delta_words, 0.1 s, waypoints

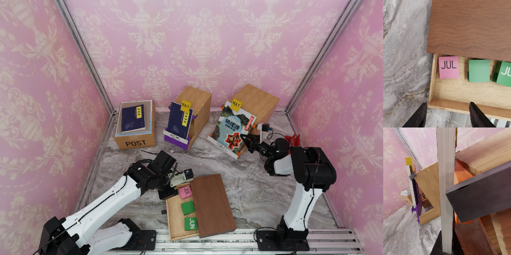R 258 744 558, -74 1 67, 61 42 67, 7. L -71 752 295, 35 92 19, 30 8 -95, 53. Camera 885, 0 77 63, 100 0 0

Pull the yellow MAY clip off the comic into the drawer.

R left 1 down 4 near 1 tipaway 0 close 7 L right 22 up 18 away 29 tipaway 3 ccw 3 tipright 6 open 1
